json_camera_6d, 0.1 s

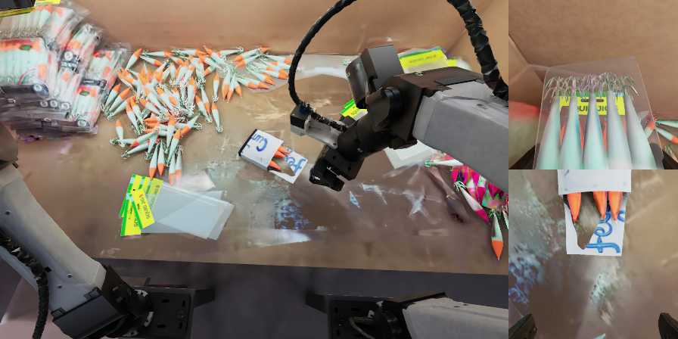R 143 -17 504, -23 26 94, 52 -78 35, 93. L -485 -354 502, -10 -51 85, 99 -14 3, 78. Camera 549, -2 -42 -91
{"right": {"position": [0.143, -0.017, 0.504], "rotation": [-0.819, -0.572, -0.044, 0.523, -0.777, 0.350], "gripper": 0.093}, "left": {"position": [-0.485, -0.354, 0.502], "rotation": [-0.106, -0.848, -0.520, 0.989, -0.143, 0.030], "gripper": 0.078}}

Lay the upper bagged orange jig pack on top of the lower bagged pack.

{"right": {"position": [0.143, -0.017, 0.504], "rotation": [-0.819, -0.572, -0.044, 0.523, -0.776, 0.351], "gripper": 0.093}, "left": {"position": [-0.488, -0.349, 0.515], "rotation": [-0.128, -0.860, -0.495, 0.985, -0.169, 0.040], "gripper": 0.072}}
